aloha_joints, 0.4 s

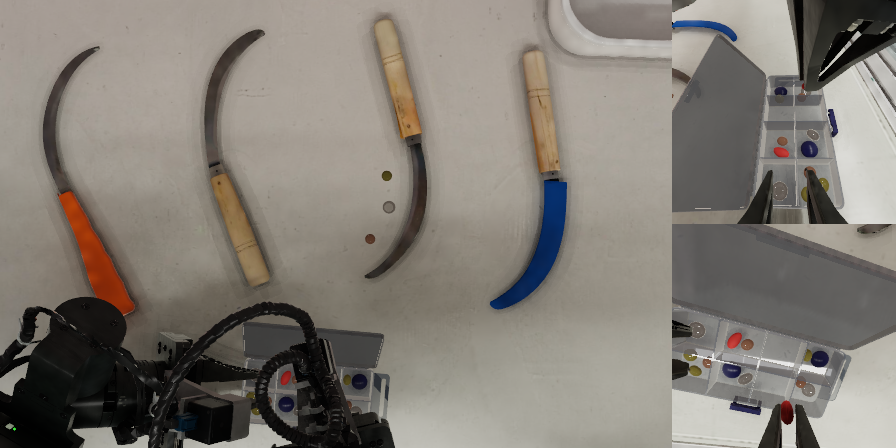R joints 74 99 62 -49 15 59, 128 -21 54, 25 -1 -97, 23 -97 7, 9. L joints -30 92 15 27 52 46, 156 63 33, -6 -88 -47, -100 8 -3, 24. Camera 277 0 676, 7 -3 -100, 0 -100 4
[-0.518, 1.602, 0.266, 0.463, 0.913, 0.800, 0.25, 1.284, 1.726, 1.083, -0.854, 0.258, 1.034, 0.10]

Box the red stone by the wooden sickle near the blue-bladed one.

[-0.523, 1.596, 0.264, 0.448, 0.900, 0.796, 0.25, 1.292, 1.721, 1.069, -0.788, 0.282, 1.087, 0.02]
